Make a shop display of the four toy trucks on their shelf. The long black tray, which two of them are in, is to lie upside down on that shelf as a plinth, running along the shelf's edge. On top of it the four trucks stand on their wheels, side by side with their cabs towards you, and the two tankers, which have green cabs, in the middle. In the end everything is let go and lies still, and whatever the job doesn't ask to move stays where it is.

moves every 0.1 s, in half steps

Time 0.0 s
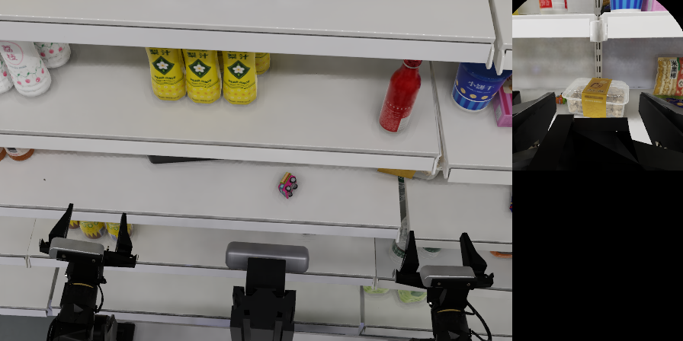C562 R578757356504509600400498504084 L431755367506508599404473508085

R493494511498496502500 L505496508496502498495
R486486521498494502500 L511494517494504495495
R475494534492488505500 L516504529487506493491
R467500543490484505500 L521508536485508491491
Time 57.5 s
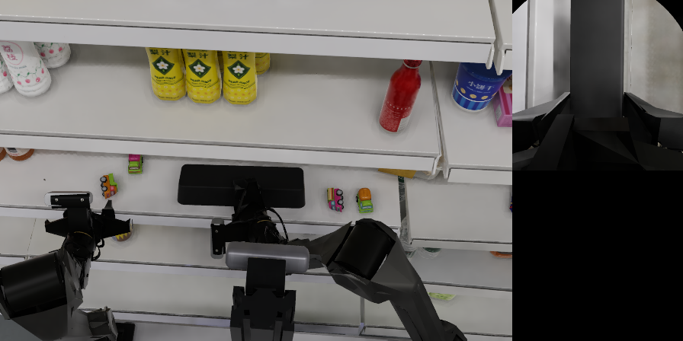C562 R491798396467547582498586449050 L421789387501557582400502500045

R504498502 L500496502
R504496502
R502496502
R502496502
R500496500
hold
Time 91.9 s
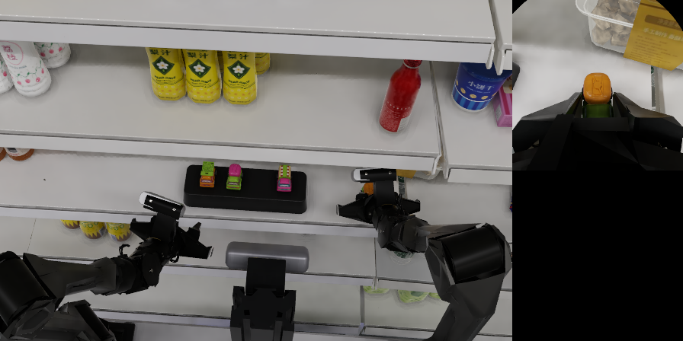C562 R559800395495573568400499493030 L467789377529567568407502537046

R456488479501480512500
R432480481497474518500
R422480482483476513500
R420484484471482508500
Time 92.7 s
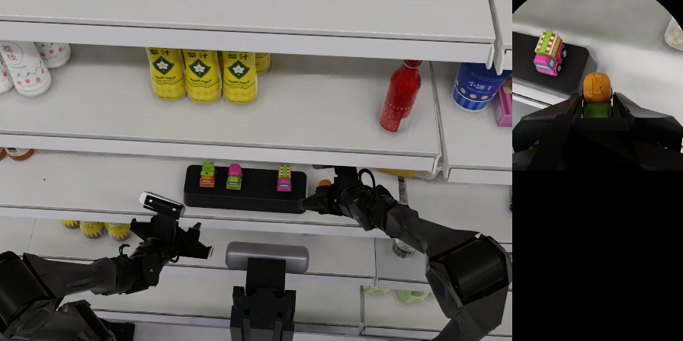C562 R533790392477584550403486479030 L467789377529567568407502537046

R378498458465506483500
R374506460474512476500
R386512479496524474500
R402512498514530475500
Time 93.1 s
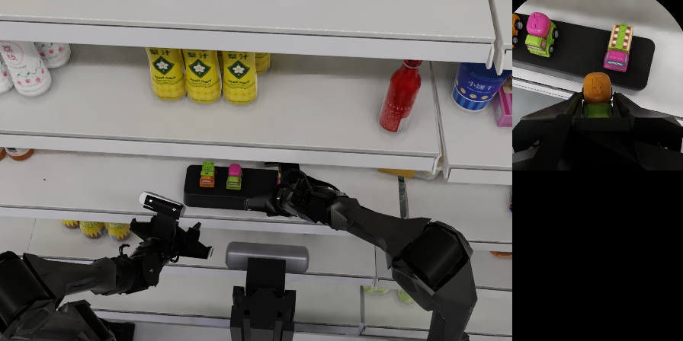C562 R512789388485590541402491484030 L467789377529567568407502537046

R434508525529536482500
R458502546537536485500
R493496557537534487500
R517490561535530485500
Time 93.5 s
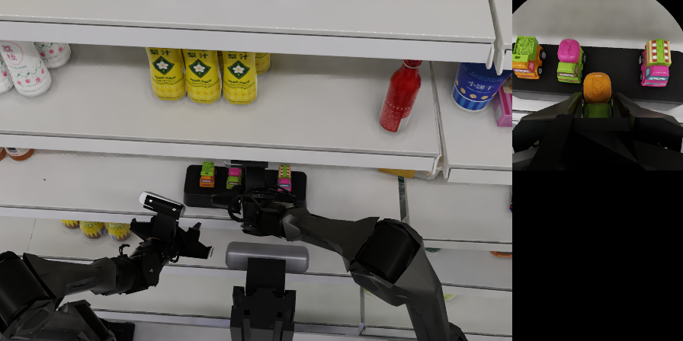C562 R497792394496581558400494501030 L467789377529567568407502537046

R530486544525522486500
R532484527517514485500
R531484514511508485500
R531484510509506485500
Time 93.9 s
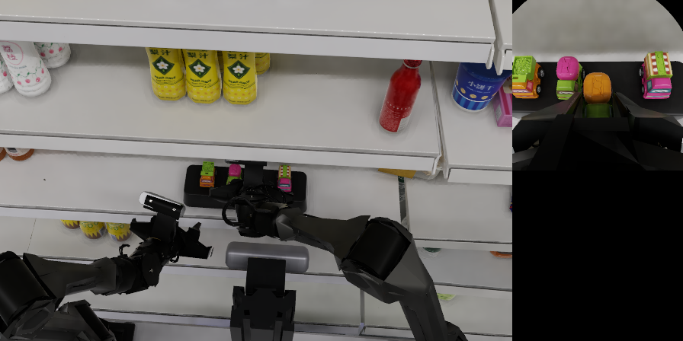C562 R497792398498578563400494505030 L467789377529567568407502537046

R531484508507506483500
R531486508507506483500
R529486506505506486500
R522490504505504490500
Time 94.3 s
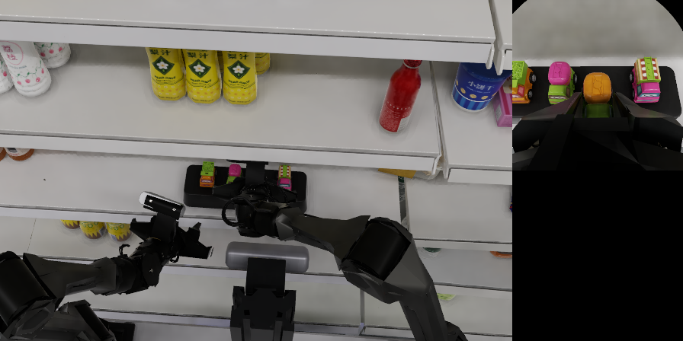C562 R500791399503577564400498508030 L467789377529567568407502537046

R514494503504502494500
R506494502
R504498500
R504498498
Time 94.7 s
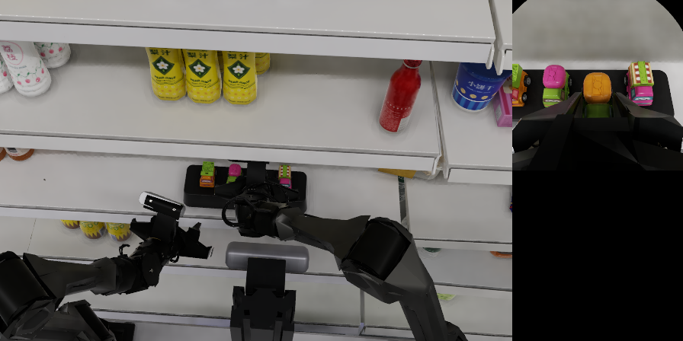C562 R501790399505576565400500508030 L467789377529567568407502537046

hold
hold
hold
R502504498
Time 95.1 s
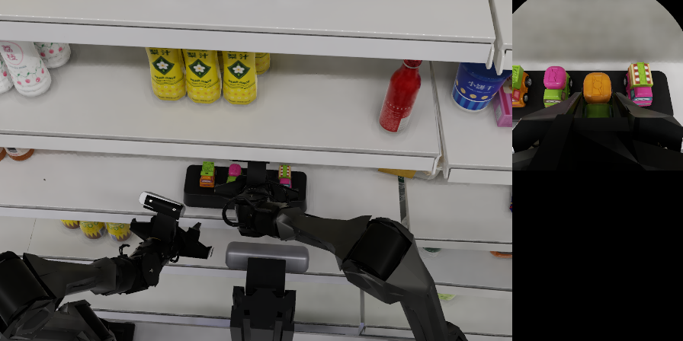C562 R501790399505576565400500508030 L467789377529567568407502537046

hold
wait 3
R501514514
R502528526
R499540534
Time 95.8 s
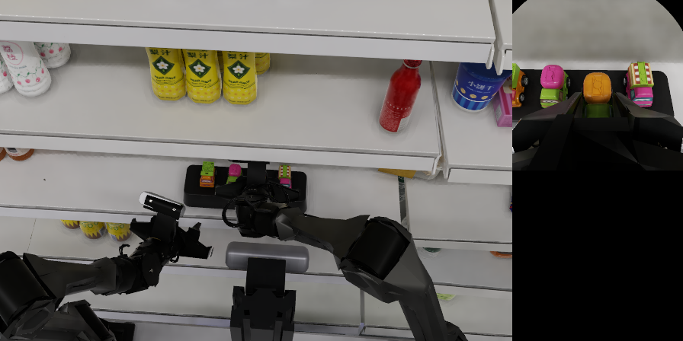C562 R502792400506576565400501507030 L467789377529567568407502537046

R500546544
R497536540
R495524533
R494510521
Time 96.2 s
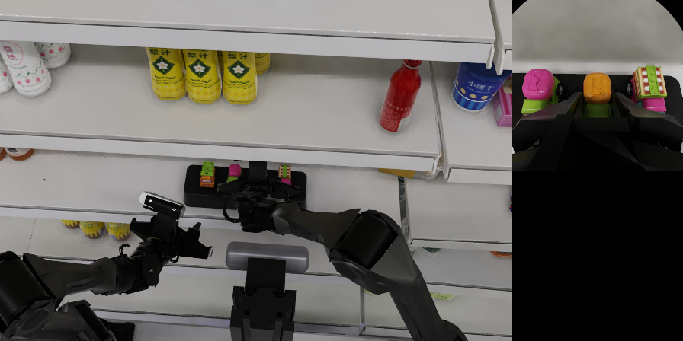C562 R502798405506576565400502507030 L467789377529567568407502537046

R493502515
R497502510
R497502508
R497502508500502504514
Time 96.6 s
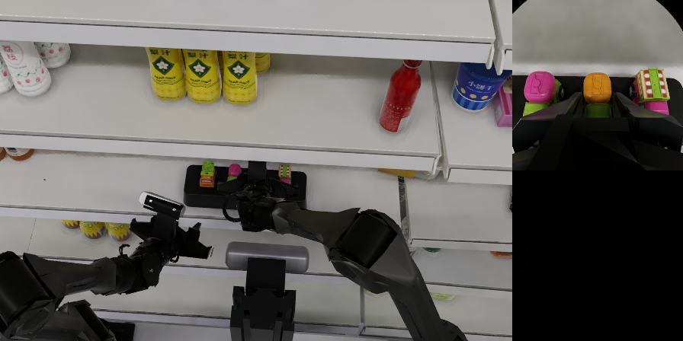C562 R502798405506576565400502507033 L467789377529567568407502537046

R497502508500502502509
R496502506
R498498504
hold
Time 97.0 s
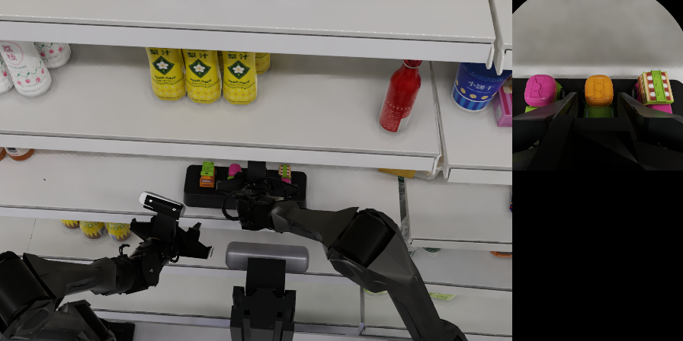C562 R501799406506576565400501508040 L467789377529567568407502537046

hold
R499484486
R498468470
R497458462
R501458458
R523470438498498498500
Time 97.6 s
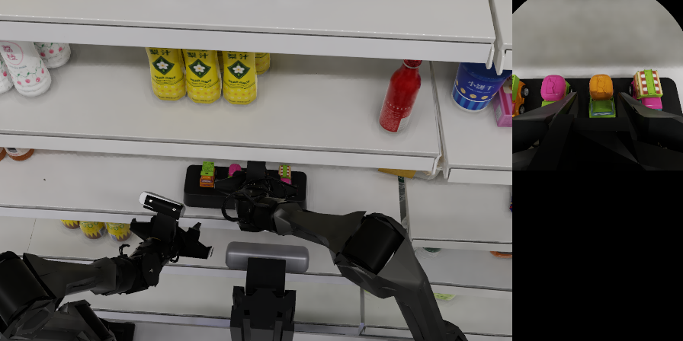C562 R501792402504575566400499508040 L467789377529567568407502537046

R546478418
R582492399498498496504
R606500391498500496500
R612504395500498496505
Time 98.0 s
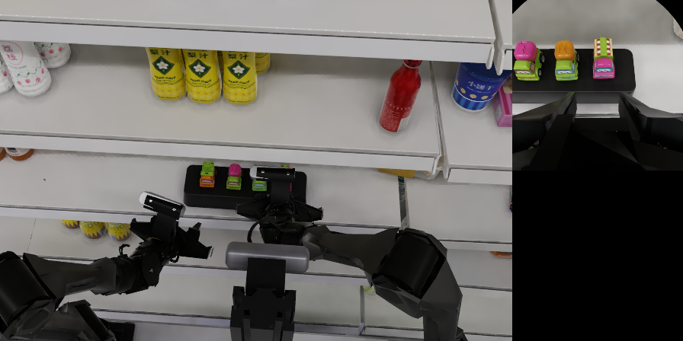C562 R512789388505576565400500508043 L467789377529567568407502537046

R607502403
R588504421
R573510434
R545514458498498494500
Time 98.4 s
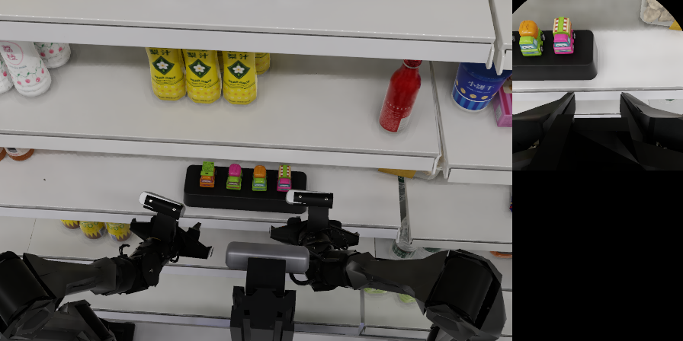C562 R527786375503575566400497508045 L467789377529567568407502537046

R526516478497498492500
R513518491497498490500
R511520493497498490500
R511520493497498490500
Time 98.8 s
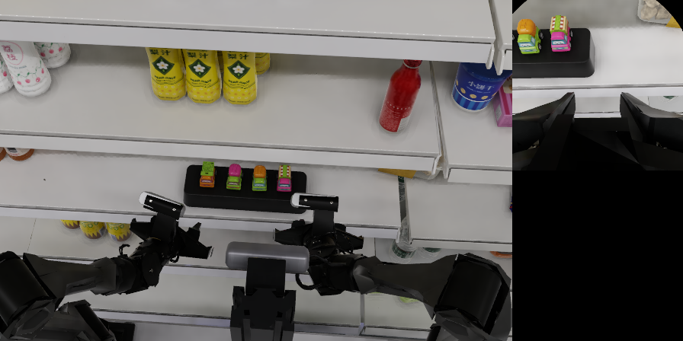C562 R528786373502575566400496508045 L467789377529567568407502537046

R511520491497498490500
R511518493497500490500
R508514495499500492500
R506508500
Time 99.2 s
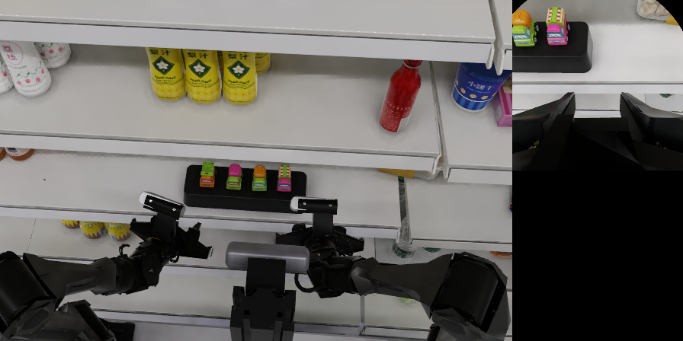C562 R529788372503576565400499506045 L467789377529567568407502537046

R506504502
R506500502
R504500500
hold
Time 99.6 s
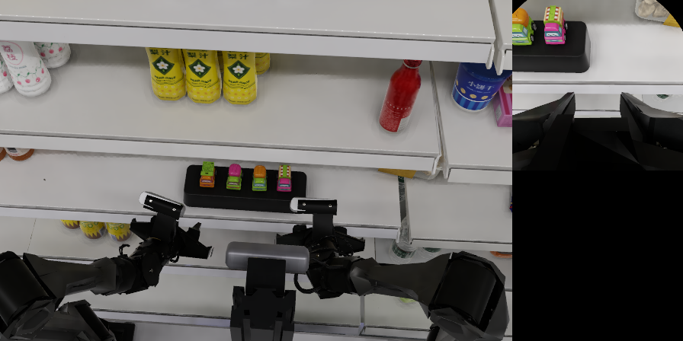C562 R530788372505576565400501506045 L467789377529567568407502537046

hold
hold
hold
hold
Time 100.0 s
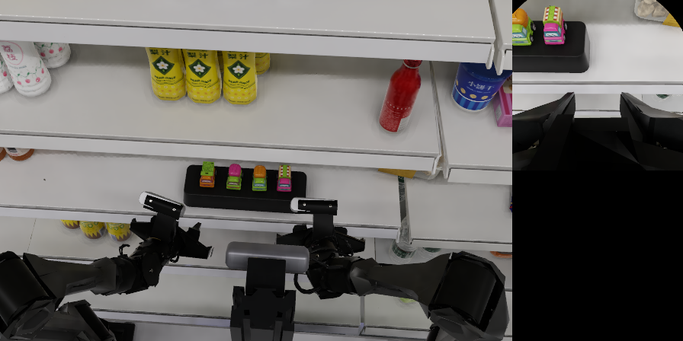C562 R530788372505576565400500507045 L467789377529567568407502537046

hold
hold
hold
hold
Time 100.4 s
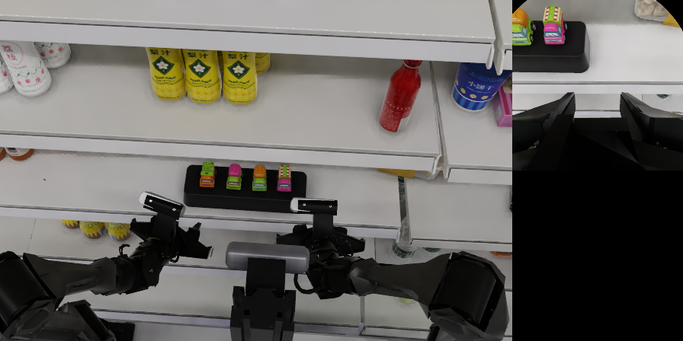C562 R530788372505576565400500507045 L467789377529567568407502537046

hold
hold
hold
hold
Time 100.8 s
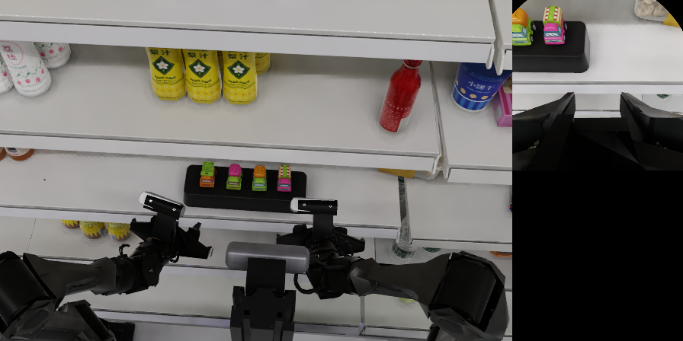C562 R530788372505576565400500507045 L467789377529567568407502537046

done
